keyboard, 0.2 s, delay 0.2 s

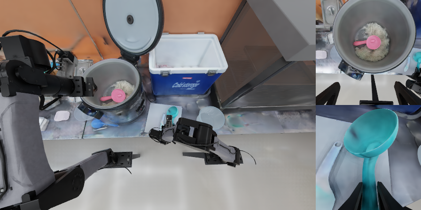R 113 820 195, 32 67 66, 94 -29 -16, 25. L -298 388 240, -3 88 47, 100 1 5, 92. Camera 882, 1 92 40, 100 -1 0

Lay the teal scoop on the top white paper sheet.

R> f4 x11
